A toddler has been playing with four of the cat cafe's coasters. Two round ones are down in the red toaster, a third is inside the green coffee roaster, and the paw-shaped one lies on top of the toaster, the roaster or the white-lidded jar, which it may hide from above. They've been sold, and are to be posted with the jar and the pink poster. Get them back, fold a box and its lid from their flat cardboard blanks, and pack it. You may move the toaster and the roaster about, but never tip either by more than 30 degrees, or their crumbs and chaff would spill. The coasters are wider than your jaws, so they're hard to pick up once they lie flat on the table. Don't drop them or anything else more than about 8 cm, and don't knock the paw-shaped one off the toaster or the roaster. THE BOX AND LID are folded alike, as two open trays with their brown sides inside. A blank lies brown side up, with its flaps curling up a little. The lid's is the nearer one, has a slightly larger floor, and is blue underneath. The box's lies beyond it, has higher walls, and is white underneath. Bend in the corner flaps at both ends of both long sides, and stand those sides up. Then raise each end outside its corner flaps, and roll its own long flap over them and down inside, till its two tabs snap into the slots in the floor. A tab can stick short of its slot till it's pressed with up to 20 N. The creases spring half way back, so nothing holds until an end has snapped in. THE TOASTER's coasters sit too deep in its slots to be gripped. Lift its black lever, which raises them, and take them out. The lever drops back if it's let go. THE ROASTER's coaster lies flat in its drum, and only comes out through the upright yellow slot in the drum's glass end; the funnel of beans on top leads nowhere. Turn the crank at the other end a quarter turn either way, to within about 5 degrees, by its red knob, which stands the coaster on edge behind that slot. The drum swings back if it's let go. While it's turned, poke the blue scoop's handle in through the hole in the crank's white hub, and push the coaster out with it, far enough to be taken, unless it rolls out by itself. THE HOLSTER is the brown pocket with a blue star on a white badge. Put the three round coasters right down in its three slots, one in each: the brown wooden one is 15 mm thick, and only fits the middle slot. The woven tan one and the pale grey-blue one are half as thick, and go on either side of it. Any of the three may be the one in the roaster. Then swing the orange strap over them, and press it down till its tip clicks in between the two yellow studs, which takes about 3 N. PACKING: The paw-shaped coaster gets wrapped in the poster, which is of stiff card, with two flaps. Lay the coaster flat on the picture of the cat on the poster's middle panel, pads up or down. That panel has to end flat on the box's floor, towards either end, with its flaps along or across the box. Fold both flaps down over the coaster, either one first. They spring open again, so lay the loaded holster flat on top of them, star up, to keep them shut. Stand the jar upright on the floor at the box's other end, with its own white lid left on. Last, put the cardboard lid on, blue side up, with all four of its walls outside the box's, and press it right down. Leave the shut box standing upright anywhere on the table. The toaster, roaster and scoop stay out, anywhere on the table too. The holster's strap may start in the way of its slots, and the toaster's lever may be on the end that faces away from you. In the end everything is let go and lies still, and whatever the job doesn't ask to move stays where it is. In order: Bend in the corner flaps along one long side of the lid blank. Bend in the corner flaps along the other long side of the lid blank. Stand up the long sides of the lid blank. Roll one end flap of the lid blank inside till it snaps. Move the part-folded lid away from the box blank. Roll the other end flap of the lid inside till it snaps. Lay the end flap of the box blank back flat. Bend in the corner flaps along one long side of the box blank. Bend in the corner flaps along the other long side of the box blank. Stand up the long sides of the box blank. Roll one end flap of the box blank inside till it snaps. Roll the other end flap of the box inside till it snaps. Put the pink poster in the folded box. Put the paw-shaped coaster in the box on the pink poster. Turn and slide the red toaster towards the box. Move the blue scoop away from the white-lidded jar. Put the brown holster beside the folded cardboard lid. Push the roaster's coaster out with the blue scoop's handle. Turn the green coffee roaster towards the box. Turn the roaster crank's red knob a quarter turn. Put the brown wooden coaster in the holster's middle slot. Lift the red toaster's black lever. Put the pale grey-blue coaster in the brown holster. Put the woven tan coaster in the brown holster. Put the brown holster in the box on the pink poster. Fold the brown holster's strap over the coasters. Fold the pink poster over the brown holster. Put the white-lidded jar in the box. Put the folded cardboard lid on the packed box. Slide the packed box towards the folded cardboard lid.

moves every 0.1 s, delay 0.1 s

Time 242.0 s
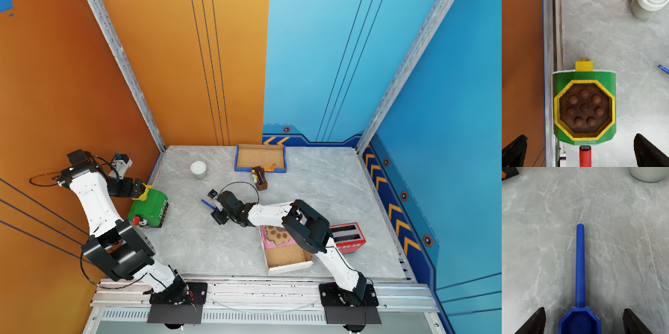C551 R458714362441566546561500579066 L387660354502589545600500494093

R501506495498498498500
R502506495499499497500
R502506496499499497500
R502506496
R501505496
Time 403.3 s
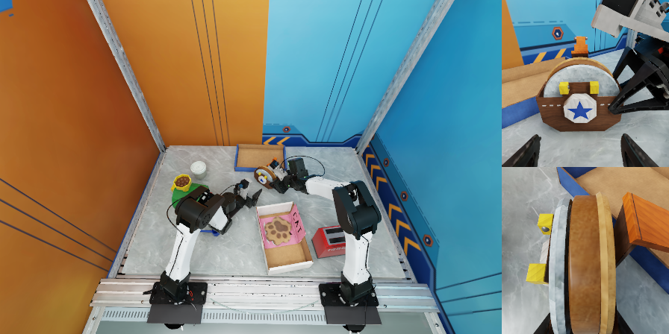C551 R526706394446568549566499575053 L505701384565505576576500435070

R495500497500497501500 L499506503
R495501497 L500506503
R495501497 L500506503
R504496490 L500506503
R513490483 L500506503
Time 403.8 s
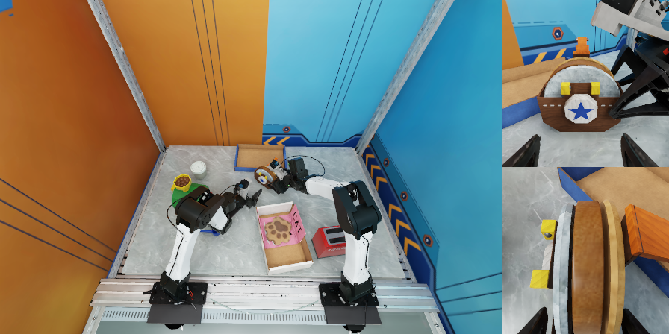C551 R525706394445568549566498575062 L505700384565505576576500435070

R520486481500498503491 L506509512
R526479483502498504491 L512512520499500500500
R525475497506498508470 L515511523
R520478504508498510475 L514512520
R513484506508497510486 L511513514496500502500
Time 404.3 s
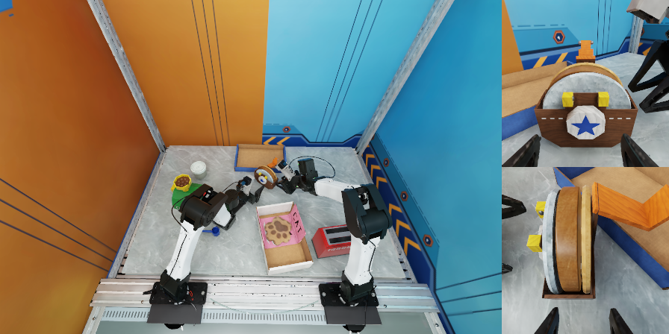C551 R535702392444565551567499574037 L509701391565502576576501435070

R508487505507496509478 L510513510496501502500
R503488505507496509478 L509514508496501502500
R502491504506496508489 L508514507496501502500
R502496502504497507500 L508513506496500502500
R502502500502497506500 L507511504496500502500
